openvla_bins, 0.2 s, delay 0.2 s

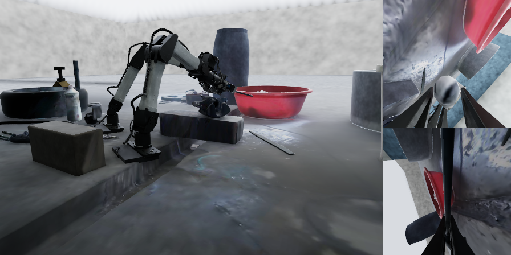R 199 -196 1350, 77 34 54, -45 89 8, 7. L 166 -207 1421, 82 57 10, 53 -80 27, 51. Camera 394, -1 -97 -23

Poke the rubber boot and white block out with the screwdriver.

127 130 129 126 127 129 0 128 128 128 128 128 128 125
